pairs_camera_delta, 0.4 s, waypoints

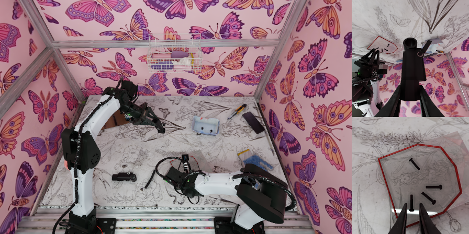R 45 286 876, -1 10 100, 100 -5 2, 19. L -100 22 865, 76 45 47, 22 -86 47, 30. Camera 884, -1 -62 -78

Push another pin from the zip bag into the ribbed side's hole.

R: position x=-3 y=+6 z=+2 rotation rx=-1.9 ry=-0.6 rz=-1.3 grip=-1 | L: rotation rx=+0.1 ry=+0.1 rz=+0.0 grip=-30
